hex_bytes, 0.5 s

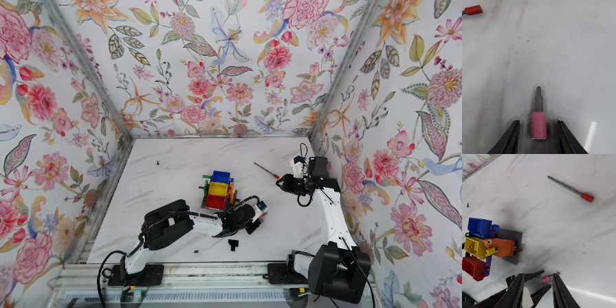R 213 713 422, -44 75 50, 86 50 1, 31. L 127 886 348, 67 62 40, 51 0 -86, 41. Camera 901, 0 77 64, 100 0 0

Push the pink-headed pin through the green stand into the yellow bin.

800800800800800800AA380B8067FC8008008008FA
